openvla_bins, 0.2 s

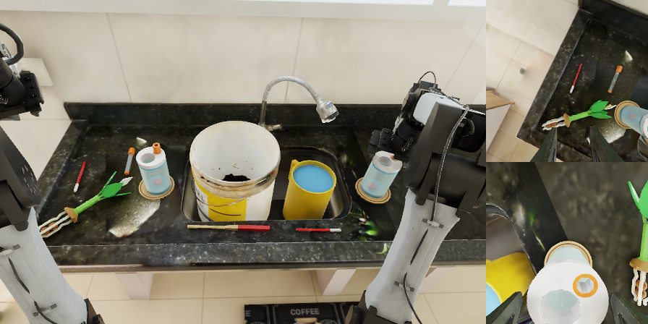R 404 -8 828, 9 44 89, 92 31 -24, 88. L -465 -104 642, -26 30 92, 88 -31 35, 34. Camera 702, 4 -70 -71

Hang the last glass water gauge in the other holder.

127 119 112 127 128 128 244 136 131 146 123 134 133 94
